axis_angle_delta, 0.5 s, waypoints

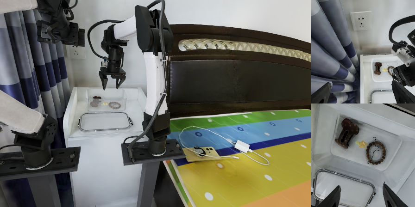R 340 -35 129, 12 10 -99, 38 -93 -4, 62. L 274 129 324, 84 2 -54, 1 -100 -1, 92. Camera -413 -2 431, 84 -31 -44, -28 -95 14

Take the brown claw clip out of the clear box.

right position: 5.1 5.3 -2.5; rotation: 0.29 0.01 -0.96 31.6; gripper: 5.7
left position: 0.0 0.0 0.0
